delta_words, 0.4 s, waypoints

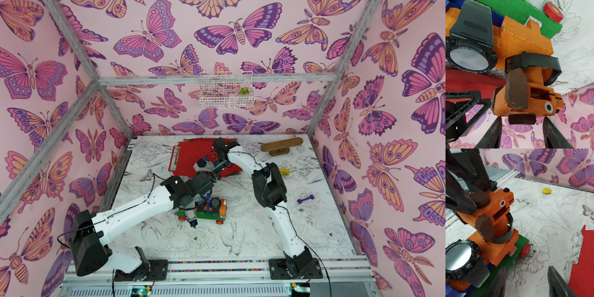R -119 773 445, -80 41 -43, -47 1 88, 44. L -163 729 354, -21 84 50, -93 -1 -37, 44. Camera 906, -1 77 63, 100 1 0

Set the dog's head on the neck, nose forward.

R right 14 down 1 away 2 tipnear 3 cw 3 tipright 3 close 1 L right 3 up 15 near 9 tipaway 0 open 1
